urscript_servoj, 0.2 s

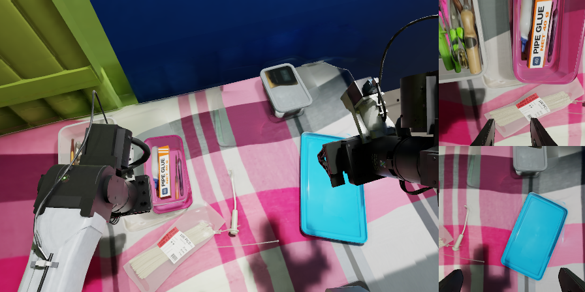R joints -13 77 98 -84 -5 -11, 270 -275 305, 46 -1 -89, 0 -100 1, 92. L joints -19 98 92 -74 -2 -12, 332 124 173, 17 -2 -99, -12 -99 0, 36. Camera 151 -6 757, 39 -12 -91, -28 -96 0
servoj([-0.2206, 1.3364, 1.7087, -1.4743, -0.0914, -0.1977]) # right
rq_move(0) # right
servoj([-0.3266, 1.7184, 1.6076, -1.2956, -0.0355, -0.2076]) # left
rq_move(156) # left

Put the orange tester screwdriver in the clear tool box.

servoj([-0.3694, 1.8063, 1.6790, -1.2796, -0.0267, -0.2624]) # left
rq_move(189) # left
